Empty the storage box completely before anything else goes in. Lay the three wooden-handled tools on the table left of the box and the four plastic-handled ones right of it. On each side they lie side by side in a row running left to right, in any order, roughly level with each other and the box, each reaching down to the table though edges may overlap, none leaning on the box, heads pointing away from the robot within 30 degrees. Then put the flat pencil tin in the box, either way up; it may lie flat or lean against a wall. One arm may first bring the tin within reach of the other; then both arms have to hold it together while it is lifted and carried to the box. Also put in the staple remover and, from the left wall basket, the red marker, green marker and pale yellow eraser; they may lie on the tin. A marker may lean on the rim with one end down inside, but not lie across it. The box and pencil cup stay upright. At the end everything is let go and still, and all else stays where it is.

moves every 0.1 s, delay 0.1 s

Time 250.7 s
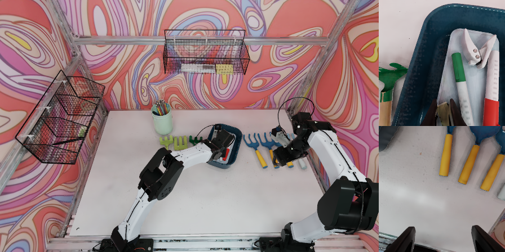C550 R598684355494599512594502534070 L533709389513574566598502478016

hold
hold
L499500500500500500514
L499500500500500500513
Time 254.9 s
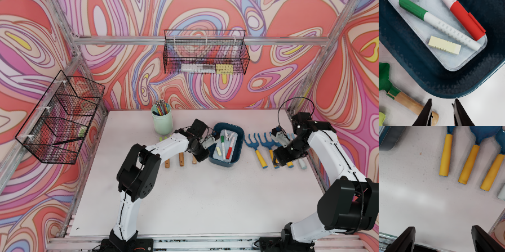C550 R598684355494599512594502534070 L519707375543587522546499411028

L446461471498486503500
L434448467499482504500
L426445466499479505500
L426450465498479505500
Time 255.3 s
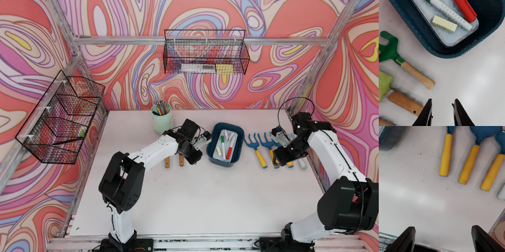C550 R598684355494599512594502534070 L507696366540588524556497417028

L427457464497479505500
L437466470498482505500
L447473474499484504500
L462484481499489504500
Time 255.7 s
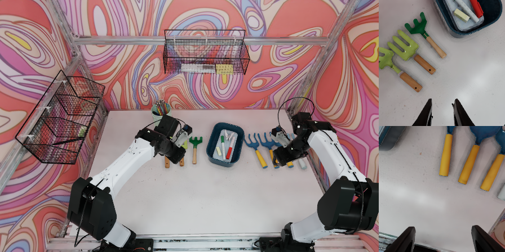C550 R598684355494599512594502534070 L489679359535588533570498429028

L471493486499492504500
L479500491498494504500
L484502494499495503500
L487501496500496503500
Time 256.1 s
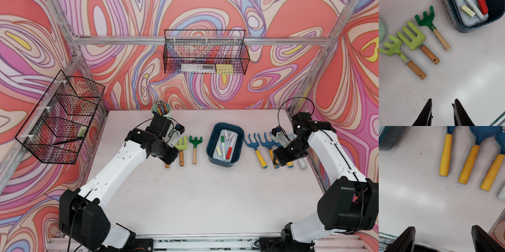C550 R598684355494599512594502534070 L483675356533588533574498433028

L488500497501497503500
L488500497501497503500
L489499498502497503500
L490500497501498502500
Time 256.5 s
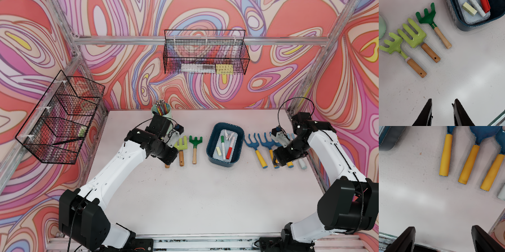C550 R598684355494599512594502534070 L482675355531589533575498434028

L493500498
L496501499
hold
hold
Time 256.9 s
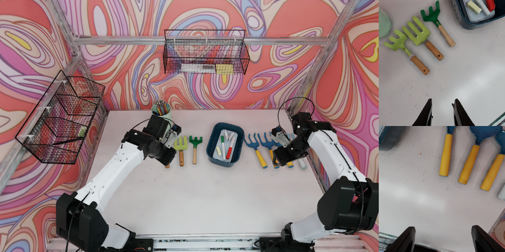C550 R598684355494599512594502534070 L480675355529589535576500435028

hold
hold
hold
hold
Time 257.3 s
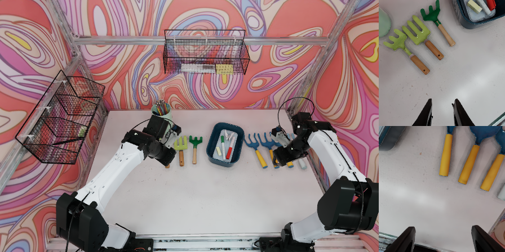C550 R598684355494599512594502534070 L480675355529589534576500435028

hold
hold
hold
hold
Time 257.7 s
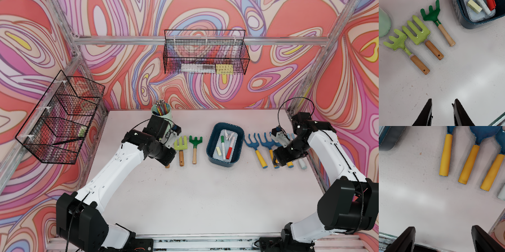C550 R598684355494599512594502534070 L480675355529589534576500435028

hold
hold
hold
hold
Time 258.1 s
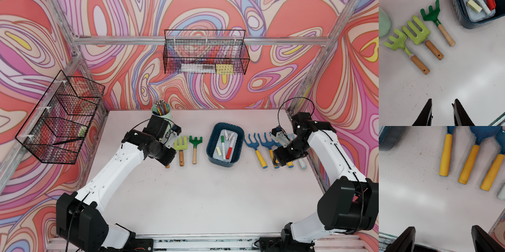C550 R598684355494599512594502534070 L480675355529589534576500435028

done
